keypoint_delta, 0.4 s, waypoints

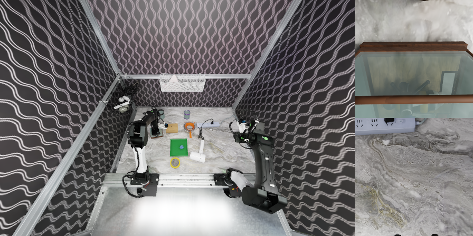R 410 658 363, 1 82 57, 100 -1 -1, 26. L -203 847 514, 0 100 -2, 20 -2 -98, 92. Camera 887, -1 78 63, 100 1 0

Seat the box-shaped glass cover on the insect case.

R500500500495500500504500500 L486401476531507523492491520
